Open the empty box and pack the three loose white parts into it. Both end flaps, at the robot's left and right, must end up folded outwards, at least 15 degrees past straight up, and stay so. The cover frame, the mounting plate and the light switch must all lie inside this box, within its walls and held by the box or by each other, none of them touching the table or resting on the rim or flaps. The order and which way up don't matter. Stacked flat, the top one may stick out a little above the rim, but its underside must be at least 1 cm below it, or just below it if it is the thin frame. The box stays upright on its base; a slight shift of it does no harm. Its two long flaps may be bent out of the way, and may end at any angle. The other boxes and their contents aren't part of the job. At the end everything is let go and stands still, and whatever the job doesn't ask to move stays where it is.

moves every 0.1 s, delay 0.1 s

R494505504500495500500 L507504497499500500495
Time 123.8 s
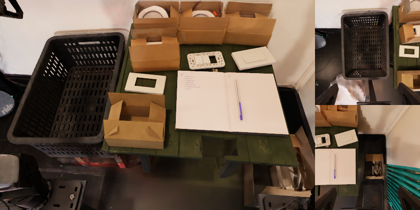C557 R597566327506588547600498491095 L419566342505589546600499491095

R489509507500491500500 L514509494497500500495
R477520515499480500500 L530519487494500501484
R465526521499471500500 L541523481493498501487
R457531527500464500500 L547526477492497502480
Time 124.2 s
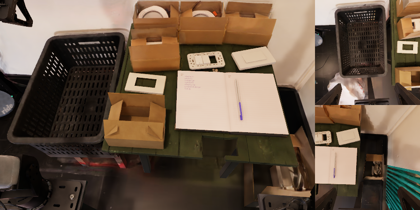C557 R593571330501589546600497504095 L429572338507592538599498485078

R455533530500461500500 L546526478492494502487
R455533531501460500500 L544528480492491502480
R455532531501460500500 L543529480491490502487
R454532530502460500500 L544530481491490502480
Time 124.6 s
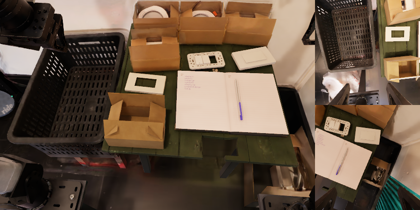C557 R580582339485590540591497541095 L447581329507596527598498482052

R453532529501459501500 L545532482490490502487
R453533527501459501500 L546534482490490503480
R453533526501459502500 L546534482490490503487
R453529526501459502500 L545533482491491503482
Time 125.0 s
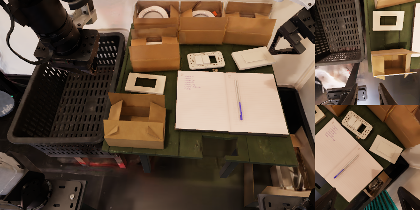C557 R567595347472592528569499573095 L463592322503599515599499483027

R452525528502458502500 L543532483490491502488
R452523528503458503500 L539532484490492501493
R452526525502458503500 L535532484489493501500
R454528521500460503500 L526525487491494500500
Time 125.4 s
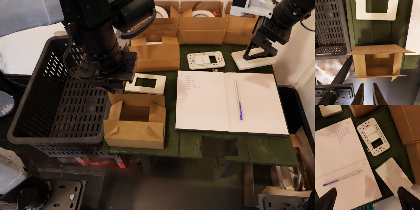C557 R553606358464592516535498594095 L477602317500600506599500487015

R455528519499461503500 L518519489492495501500
R461527513497468503500 L508511492495496500500
R468525508496474502500 L503506494497497501500
R476522503495483502500 L499503495497498501500
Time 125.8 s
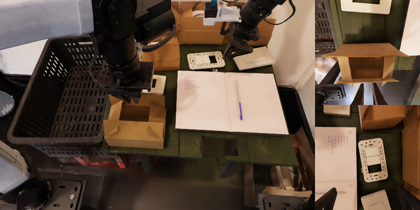C557 R541616368461592505503495600095 L482607316502600502599499490015

R480520503495489502500 L498502495497499502500
R484518500494494503500 L497502495497499502500
R486515499494496503500 L497502495498499502500
R489510495495497503500 L497502495498499502500
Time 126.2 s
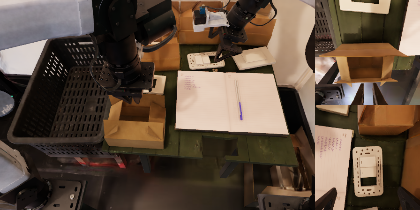C557 R537622372461592502496496600095 L483607316502600501599498490015

R491505494495498503500 L497502495498499502500
R492502493496498503500 L496502495498499503500
R492501493496498503500 L496502495497499503500
R492502493496498503500 L497502496498499502500
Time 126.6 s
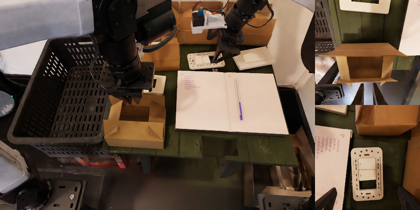C557 R537622372461592502495496600095 L483607315502600501600498490015

R492502493496498503500 L497502497
R492502493496498503500 L497502497
R492502492495498503500 L497502497
R492502492495498503500 L497502497
R494502492496498502500 L497502497
R495502492496498501500 L497502497
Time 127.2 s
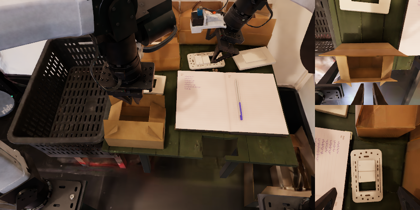C557 R536622373460591501495496600095 L483607315502600501600498491015

R496502492496498501500 L497502497
R496502492496498501500 L497502497
R497502492496499501500 L498501498
R497502492496499501500 L498501498
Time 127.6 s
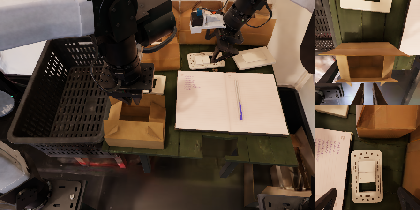C557 R536622372460591501494496600095 L482607315501600500600499491015

R497502492495499501500
R497502492496499501500
R497502492496499501500
R497502493496499501500
R497502492496499501500
R496506493496499501500 L499510501
R495509494496499501500 L498520502
R494513494496499501500 L499535503
R494517495495499501500 L503545505
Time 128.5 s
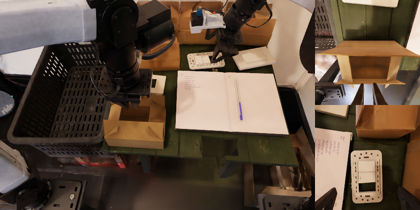C557 R535622373459591502494495600095 L480613313497600497600502491015

R494521494495499501500 L507539507502501497500
R494523494494499501500 L511529509504502495500
R494521493495499501500 L513507506505501494500
R494519493495499501500 L511492499504501494500
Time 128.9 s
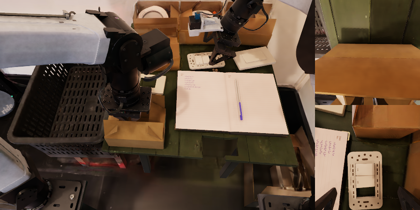C557 R534626374460591501494496600095 L479624312496600496600503491015

R495518492495499501500 L507480491503501496500
R496518492495500501500 L505473484503500496500
R497519491495500501500 L502470477503500496500
R497518491495500501500 L500472473503499496500
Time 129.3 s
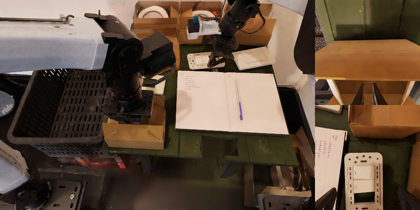C557 R534629374460591501493496600095 L480620307498600498599502489015

R497514492495500501500 L499481470502498497500
R497511493495500501500 L496490468
R497510492495500501500 L495500473
R497509491495500501500 L496503480500497500500
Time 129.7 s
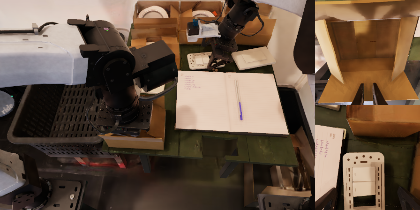C557 R534631374460591501493496600095 L480617297499600499599501488015

R497509491495500501500 L499501490501497498500
R497509491495500501500 L501498497502497497500
R497508490495500501500 L503495501502498496500
R497508490494500501500 L505494503502499496500
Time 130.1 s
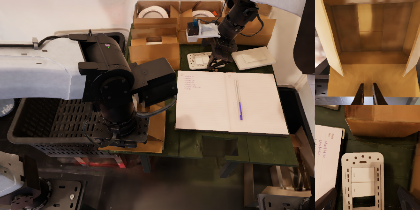C557 R534631374459591502493495600095 L478619294496600498599503490015

R497508490494500501500 L505494503502499496500
R497507490494500501500 L505494503502500496500
R497507490494500501500 L505494503502500496500
R497507490494500501500 L505494503502500496500
R497507490494500501500 L505494503502500496500
R497507490494500501500 L505494503502500496500
R498506491495500501500 L505494503502500496500
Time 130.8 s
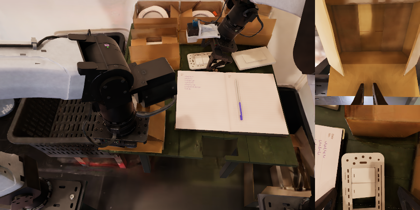C557 R534632374459591501493496600095 L478619294497600498599503490015

R499504493496500500500 L504495502502500497500
R500502495 L503497502
R500502496 L503498502
R500502497 L502498502
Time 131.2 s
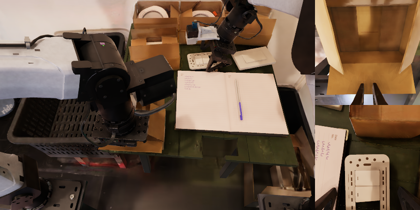C557 R533633372459591499493498600095 L479618294499600499600501490015

R500501497 L502498502
R500501497 L502498502
R500501497 L502498502
R500501497 L502498502
R500501497 L502498502
R501501498 L502498502
R501501498 L502498501
R501501498 L502498501
R501501498 L502499501
R501501498 L502499501
R500501498 L503499512
R501501498 L504499522500499499500
R501501498 L505505536500499500509
R501501498 L505515545500500501509
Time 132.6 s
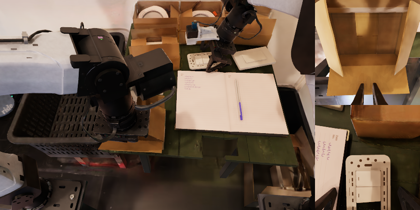C557 R533633372459591498493499600095 L480616300502600500600498493019

R501501498 L504520538499502502511
R500501498 L503519528499504501506
R501501498 L503507516500505500525
R500501498 L503498509500504500522
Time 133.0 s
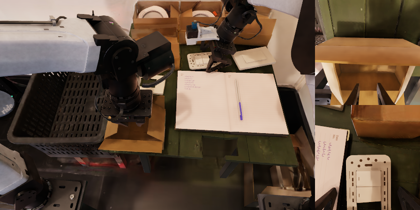C557 R533633372459591498493499600095 L481621309500600499600500494039

L503491504500503500536
L500489502499502501525
L497490499498502503532
L494490498498501504520
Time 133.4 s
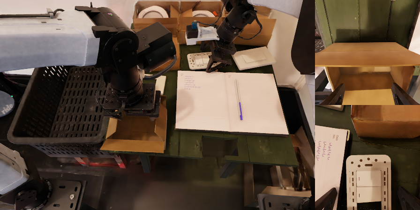C557 R533633372459591498493499600095 L483617311503600501600497492084

L502494497498501503510
L509498496498501503500
L520502496498501503500
L527507495497501504500
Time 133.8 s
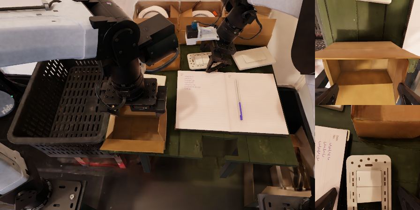C557 R533633372459591498493499600095 L486614311504600502600496491094

L525512496497500504500
L518513496498499504500
L501510498498498504500
L490505500499498503500
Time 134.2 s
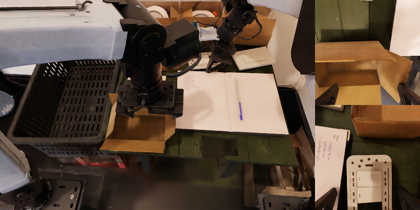C557 R533633372459591498493500600095 L493616310502600500600498490094

L473502502
L459500502
R501501500500500500461 L452498502
R501501500500500500461 L454498502
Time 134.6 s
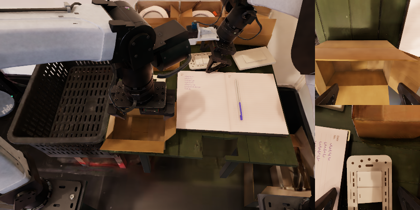C557 R533633371458591497493501600077 L485615311502600501600498494094

R501500502501500500480 L458504500499503502500
R501499503502500500492 L459509499498504503500
R501490503502500500492 L467512499497504504500
R501481503502500499492 L476510499498504503500
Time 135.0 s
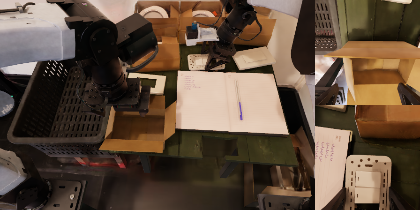C557 R533633371458591496493501600064 L473615312502600501600498495094

R501459503 L487499500498504502500
R501438503 L493488502499503502500
R498428496504500499490 L492472512500506501500
R496431482503501498490 L488459523501509501500
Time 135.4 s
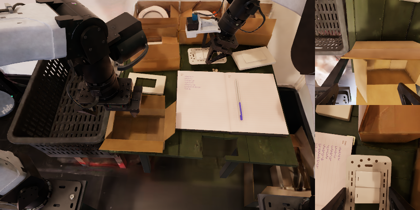C557 R532621373458591498493499600064 L471612313502600501600498492094

R492445451501504494490 L469468541502518501500
R486446434503506493490 L452484551503527503500
R478448428507507492490 L441500556502534504500
R470450440512508494490 L443503559503540504500
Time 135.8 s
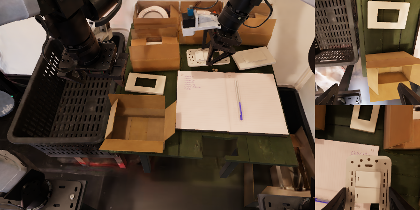C557 R527610350465593491494507600064 L458602330505600507598496480094

R461462453513509495490 L454502556504540502500
R455473459511511495490 L464500551505539500500
R446480464510511496490 L478501537504532499500
R440482466510512497490 L488503527502525498500
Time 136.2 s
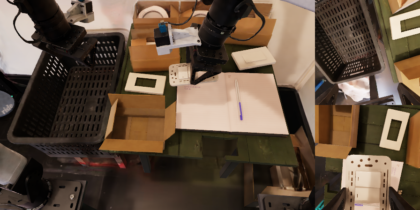C557 R511603329472596496496502600064 L442601347504599511588501453094

R437481468510512499490 L498504515501517498500
R435478470510512500490 L503505509500511497500
R439484480510512502490 L504505505499507497500
R447495485509512501490 L504505505499504497500
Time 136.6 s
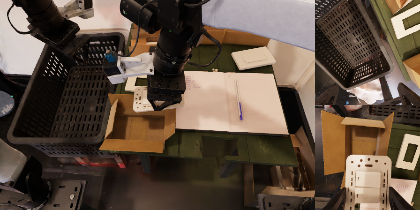C557 R490600313476597501498498600064 L441601349505599511581502442094

R469513497507511501490 L504505505499503497500
R481522508507509503490 L504505505499502497500
R489519515507507505490 L503505505499502497500
R491513517507505506490 L503505505499501498500
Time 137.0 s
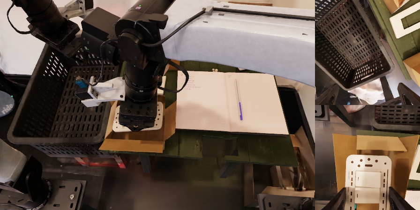C557 R485611306482598502504499600064 L441601349506599511581502441094

R488499518508504507490 L503505505
R487491518508503508490 L503505505
R488488517508503507490 L503505505
R491488515507502506490 L503505505
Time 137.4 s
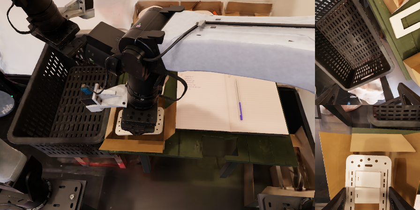C557 R484613307480598503505498600064 L441601349506599511580502441094

R492489514506502505490 L503504505
R493489514506502505490 L502502503
R493489514506502505490 L501500502
R493489513506502505490
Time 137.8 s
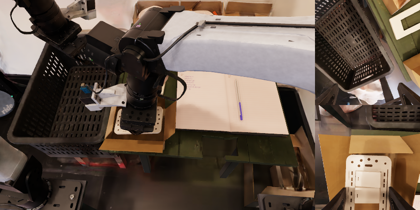C557 R483613308480598504506497600064 L442602350507599510580500440094

R493489513506502505490
R493489513506502505490
R493489514506502505490
R493489514506502505490
R494489512505501504490
R495489511505501504490
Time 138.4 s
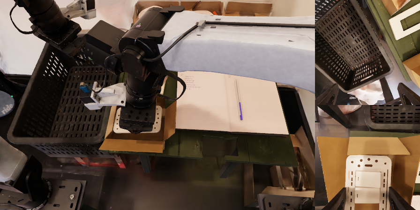C557 R483613308479598505506496600064 L442602351507599510580500440094

R496490510505501504490
R496490510505501504490
R496490510504501504490
R496489510504501504490
R496489510504501504490
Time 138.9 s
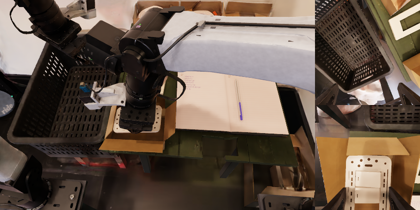C557 R483613309479598505506496600064 L442602351508599510580500440094

R496489510504501504490
R496489510504501504490
R496489510504501504490
R496489509504501503490
R496490507504501503490
R496490505503500503490
R496490504502500503490
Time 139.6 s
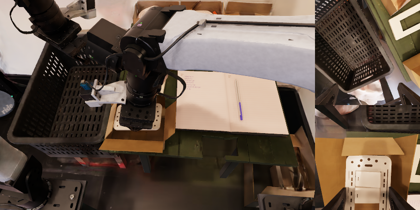C557 R483613310479597507507494600064 L442602351508599510580500440094

R496490503502500503490
R496490503502500503490
R496490503502500503490
R496490502502500503490
R496490503502500503490
R496490502502500503490
R496490502502500503490
R497490502502500503490
R497491502502500503490
R499497503502500503490
R502504503
R505510503
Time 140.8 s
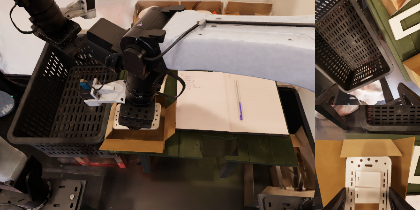C557 R482614311478597508507494600064 L442602351508599510580500440094

R507511503
R497501503502499503490
R488490504502499503490
R480483504502498504490
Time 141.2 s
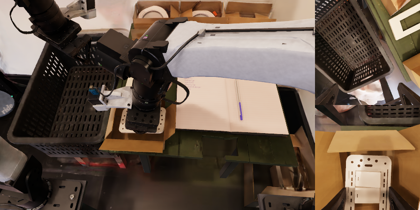C557 R484618311479597508509494599064 L442602351508599510580500440094

R475482503502498503490
R476491501
R478501497
R478507495498499496490
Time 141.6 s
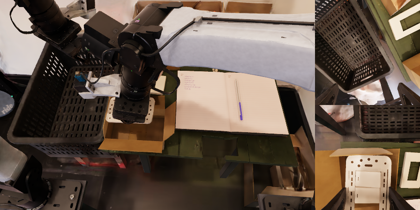C557 R477612314474596510508491599064 L442602351508599510580500440094

R478507495499500497490
R481508496
R485508496
R498505496
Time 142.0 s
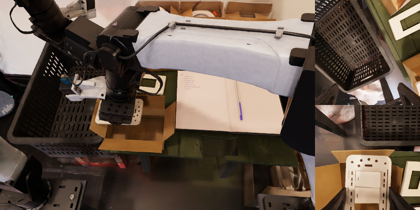C557 R471614314475596510508492599064 L442602351508599510580500440094

R509503496
R524500494
R534496494
R529486496
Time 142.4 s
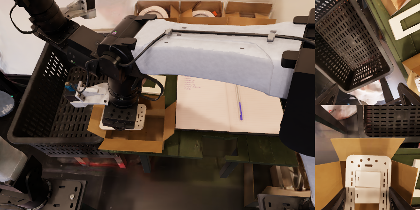C557 R477618311480598507508495600064 L442602351508599510580500440094

R520481502502499505490
R507485503502498505490
R502493500501498503490
R499497498500497502490
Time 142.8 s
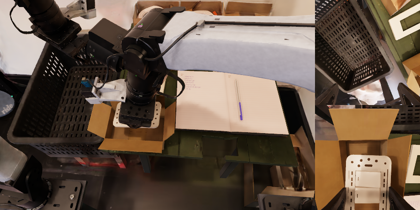C557 R482614313478597509510493599064 L442602351508599510580500440094

R499497497
R499497496
R499497497
R499497497
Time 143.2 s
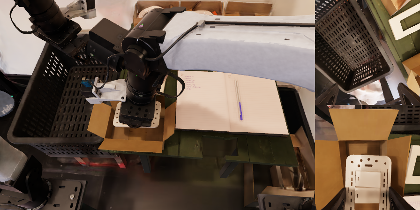C557 R482614312477597509509493599064 L442602351508599510580500440094

R499496497
R499496497
R499496497
R499496497
R499496497
R499496497
R500497498
R500497498
R500498499
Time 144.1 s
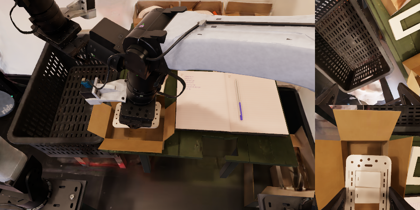C557 R482613312476597508507493600064 L442602351508599510580500440094

hold
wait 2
R500512500
R500523501501501500490
R500529501
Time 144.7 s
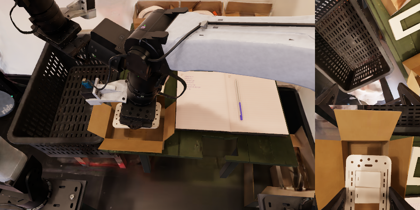C557 R483616311476597508507493600064 L442602351508599510580500440094

R498523503
R495518505
R494516505
R496518504
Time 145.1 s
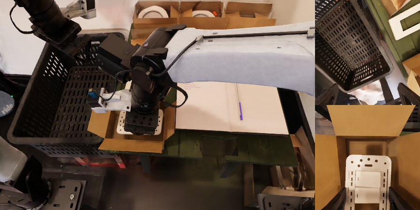C557 R483622311475597509507493599064 L442602351508599510580500440094

R498519504
R499519504
R499517503
R500518503
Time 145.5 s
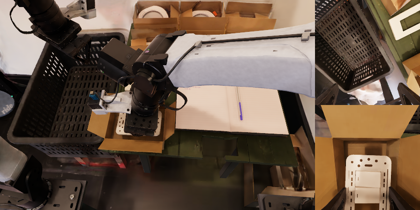C557 R482624312474596510507492599064 L442602351508599510580500440094

R501520503499501497490
R501522502499501497490
R502521502499501497490
R502519502499501497490
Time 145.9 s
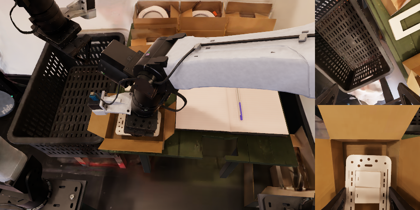C557 R482625312473596510507492599064 L442602351508599510580500440094

R502517502499501496490
R501516502499501496490
R501516502499501496490
R501515502499501496490
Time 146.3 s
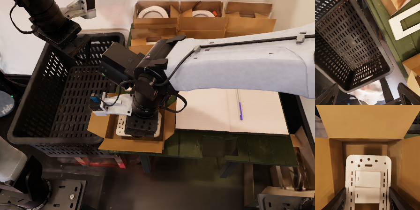C557 R482626312473596510507492599064 L442602351508599510580500440094

R501514502499501497490
R501514502499501497490
R501514502499501497490
R502514502499501497490
R502514502499501496490
R502513502499501497490
